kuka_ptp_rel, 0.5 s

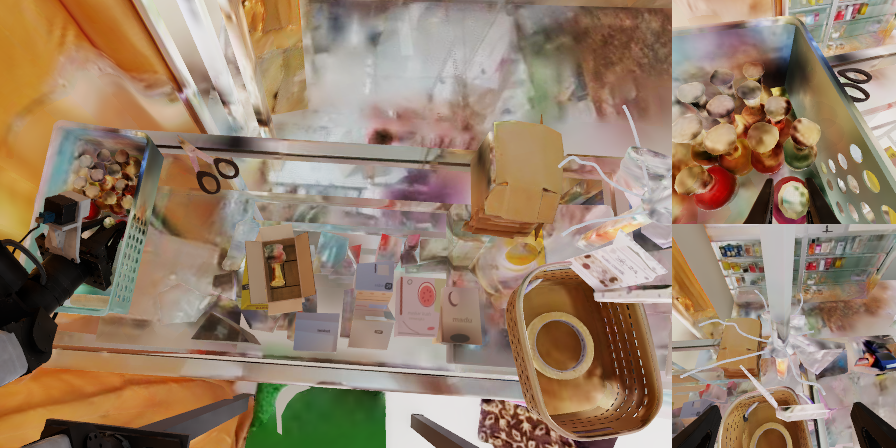R joints -19 50 65 -49 -15 -11, 270 -356 315, 85 -1 -53, 0 -100 1, 95. L joints 28 89 19 31 37 25, 328 372 44, 83 -23 -51, -26 -97 1, 24. Camera 164 7 739, 28 3 -96, 11 -99 0

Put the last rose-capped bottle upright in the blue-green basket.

L: PTP_REL {A1 2.24, A2 -8.48, A3 0.96, A4 -10.55, A5 1.77, A6 1.89}
L: GRIP(23.4)
